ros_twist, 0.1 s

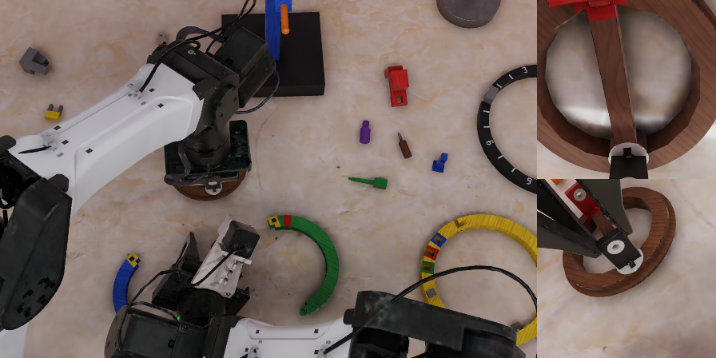R 232 83 44, 88 7 -46, -18 -86 -48, 34. L 328 73 57, 2 2 -100, 12 -99 -1, 19. Camera -6 -1 845, 39 0 -92, 0 -100 0

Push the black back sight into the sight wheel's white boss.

right_twist: {linear: {x: 0.000, y: 0.000, z: 0.000}, angular: {x: 0.00, y: 0.00, z: 0.00}}
right_gripper: {position: 0.034}
left_twist: {linear: {x: 0.000, y: 0.000, z: 0.000}, angular: {x: 0.05, y: 0.00, z: 0.18}}
left_gripper: {position: 0.006}
